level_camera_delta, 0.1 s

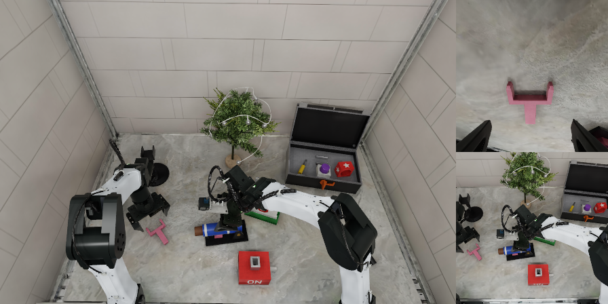R -28 827 405, -58 81 -2, 8 3 -100, 69. L -247 863 415, 8 99 -10, 77 0 63, 87. Camera 922, 1 76 65, 100 -1 0

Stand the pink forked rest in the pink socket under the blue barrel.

R486512488496494503501 L500500500500500500501
